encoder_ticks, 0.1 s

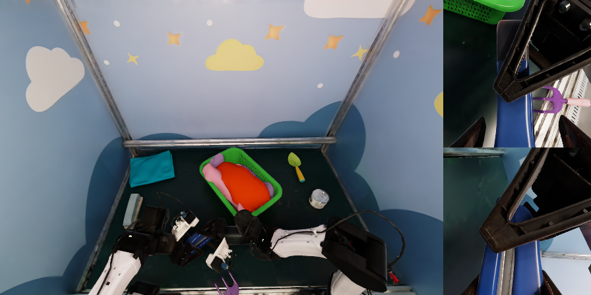R joints 59 100 43 39 -22 -85, 184 128 144, 12 95 -29, 25 25 93, 50. L joints -11 49 35 -52 42 24, 150 158 142, 14 -71 -69, -74 -54 41, 77. Camera -74 61 849, 70 -1 -71, -2 -100 -1
2719,3189,2536,2489,1792,1075,50,1923,2608,2442,1451,2530,2324,77

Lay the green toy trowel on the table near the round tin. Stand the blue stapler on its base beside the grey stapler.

2719,3189,2536,2489,1792,1075,9,1898,2608,2426,1514,2497,2276,77
